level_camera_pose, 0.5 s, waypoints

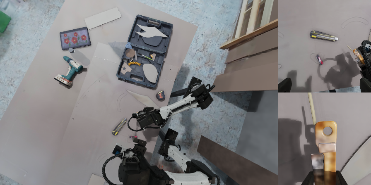R 54 868 -78, -18 98 0, -5 -1 100, 31. L -48 622 -224, -42 88 21, 45 0 89, 94. Camera 938, 0 100 9, 100 0 0
R513717230482598500495499600031 L488655194458588521545500589094

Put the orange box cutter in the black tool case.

R517710281485598490435498576000
